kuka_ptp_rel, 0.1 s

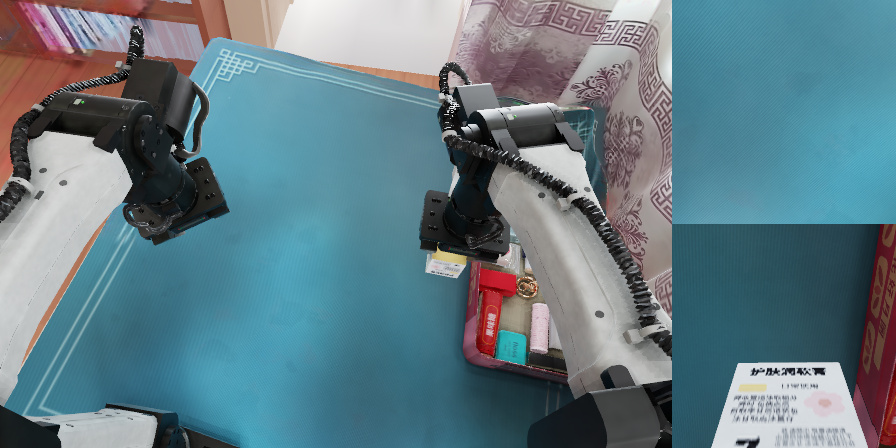R joints 25 119 109 -82 0 20, 353 -61 134, -3 -1 -100, 10 -100 0, 45. L joints 9 86 73 -69 0 -35, 285 273 154, 14 2 -99, 68 -73 8, 50. Camera 94 18 699, 40 13 -91, 30 -95 0

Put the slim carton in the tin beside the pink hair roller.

R: PTP_REL {A1 -1.22, A2 -1.09, A3 -1.31, A4 0.37, A5 -0.08, A6 -0.70}
R: GRIP(42.5)
L: GRIP(49.8)
